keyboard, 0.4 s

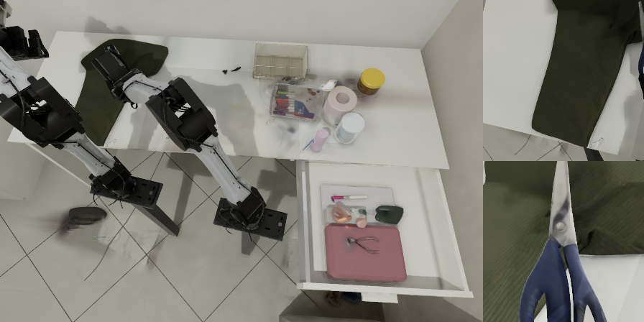R -384 771 638, -34 66 67, 91 4 42, 48. L -546 558 541, -7 90 43, 98 0 18, 95. Camera 877, 0 91 41, 100 0 0

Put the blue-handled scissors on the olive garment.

R> a83 f27 w4 q5 x43
